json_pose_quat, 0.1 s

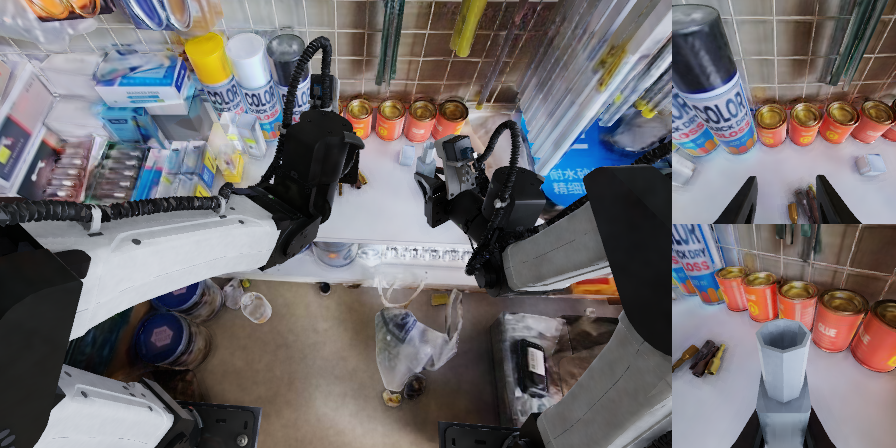R 423 -118 45, 82 49 -30, 52 -86 1, 25. L 430 48 136, 93 -6 -37, -6 -100 1, 41. Camera 56 0 549, 46 6 -89, 7 -100 -3
{"right": {"position": [0.423, -0.118, 0.045], "rotation": [0.154, -0.777, -0.221, -0.569], "gripper": 0.025}, "left": {"position": [0.430, 0.048, 0.136], "rotation": [0.021, 0.827, -0.023, 0.561], "gripper": 0.041}}

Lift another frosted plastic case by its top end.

{"right": {"position": [0.442, -0.110, 0.037], "rotation": [0.143, -0.762, -0.213, -0.595], "gripper": 0.000}, "left": {"position": [0.422, 0.089, 0.134], "rotation": [0.019, 0.830, -0.050, 0.555], "gripper": 0.040}}
